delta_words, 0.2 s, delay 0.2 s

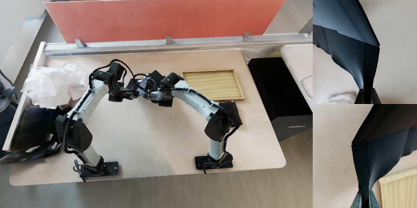R 48 780 430, 1 98 22, 9 -22 97, 8. L -198 776 457, 4 97 23, -10 23 -97, 8. Camera 956, 0 88 47, 100 0 0

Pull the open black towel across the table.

R right 12 up 16 away 9 tipaway 2 tipright 1 close 8 L left 6 up 13 away 4 tipaway 2 ccw 1 tipleft 1 close 8
